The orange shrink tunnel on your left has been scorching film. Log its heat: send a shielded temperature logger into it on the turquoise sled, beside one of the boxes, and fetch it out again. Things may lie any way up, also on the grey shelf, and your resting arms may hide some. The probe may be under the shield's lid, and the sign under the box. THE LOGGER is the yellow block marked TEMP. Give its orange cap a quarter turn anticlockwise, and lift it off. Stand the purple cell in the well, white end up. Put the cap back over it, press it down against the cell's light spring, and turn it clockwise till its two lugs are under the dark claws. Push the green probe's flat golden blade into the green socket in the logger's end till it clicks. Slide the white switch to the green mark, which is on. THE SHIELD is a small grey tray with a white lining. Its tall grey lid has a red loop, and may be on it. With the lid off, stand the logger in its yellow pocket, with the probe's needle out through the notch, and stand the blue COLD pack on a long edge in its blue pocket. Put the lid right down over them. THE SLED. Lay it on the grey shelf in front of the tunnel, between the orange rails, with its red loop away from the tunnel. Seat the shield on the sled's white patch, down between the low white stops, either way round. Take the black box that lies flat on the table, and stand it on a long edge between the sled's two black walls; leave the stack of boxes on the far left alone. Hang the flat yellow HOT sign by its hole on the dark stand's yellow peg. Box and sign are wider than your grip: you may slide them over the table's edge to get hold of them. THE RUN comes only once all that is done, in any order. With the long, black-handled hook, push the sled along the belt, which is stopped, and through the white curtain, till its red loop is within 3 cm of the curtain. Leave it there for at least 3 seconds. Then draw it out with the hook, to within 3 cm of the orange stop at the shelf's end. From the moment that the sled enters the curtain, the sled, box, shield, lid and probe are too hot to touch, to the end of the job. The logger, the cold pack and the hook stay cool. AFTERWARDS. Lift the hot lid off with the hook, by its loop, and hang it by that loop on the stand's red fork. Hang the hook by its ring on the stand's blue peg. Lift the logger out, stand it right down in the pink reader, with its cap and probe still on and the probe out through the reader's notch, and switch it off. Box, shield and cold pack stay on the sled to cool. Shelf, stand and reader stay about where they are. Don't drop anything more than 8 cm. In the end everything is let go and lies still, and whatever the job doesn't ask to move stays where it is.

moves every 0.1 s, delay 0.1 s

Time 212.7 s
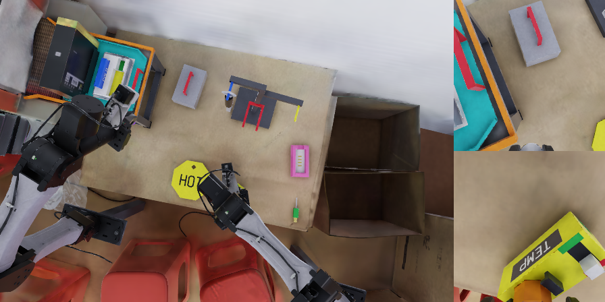C585 R506739227499600500599501512036 L444688284534583544578501438015

R501500499499500500475
R501500499500500500478
R500500499500500500478
R500500499500500500478
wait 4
R500500500500483500490
R500500500500465500490
